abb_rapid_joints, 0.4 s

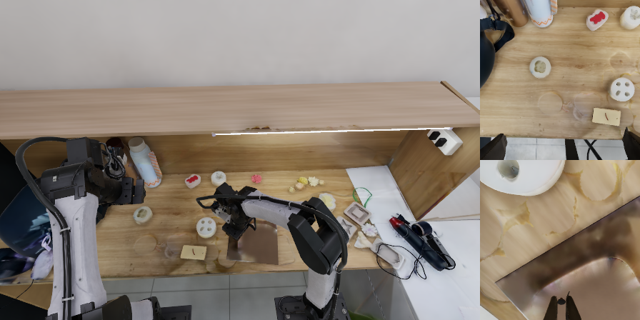R joints 41 103 70 -50 0 -9, 265 -15 64, 10 10 -99, 76 -65 1, 6. L joints 13 77 100 -84 7 12, 274 291 327, 50 1 -86, 0 -100 -1, 92. Camera -127 -5 864, 69 -5 -72, -7 -100 0
T_ROB_R: MoveAbsJ [40.6,103.2,70.3,-49.6,-0.3,-8.6], vmax, fine, tool0;
T_ROB_R: g_MoveTo 5.5;
T_ROB_L: MoveAbsJ [13.1,76.6,99.8,-84.2,6.6,11.7], vmax, fine, tool0;
T_ROB_L: g_MoveTo 91.8;

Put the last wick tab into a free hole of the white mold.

T_ROB_R: MoveAbsJ [45.2,104.4,74.5,-41.1,-1.0,-2.2], vmax, fine, tool0;
T_ROB_R: g_MoveTo 1.4;
